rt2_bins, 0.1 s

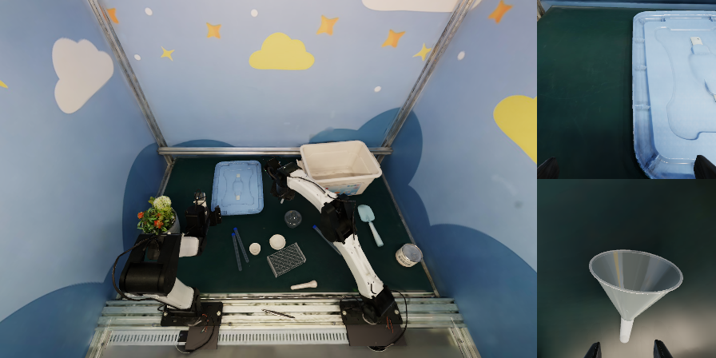R 466 -27 53, 31 -7 -95, -29 -96 -3, 34. L 382 313 71, 87 9 -48, 10 -100 -1, 96. Camera -119 50 884, 64 -1 -77, -1 -100 0

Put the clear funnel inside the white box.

0 128 129 121 128 128 128 165 128 128 128 128 128 128 0
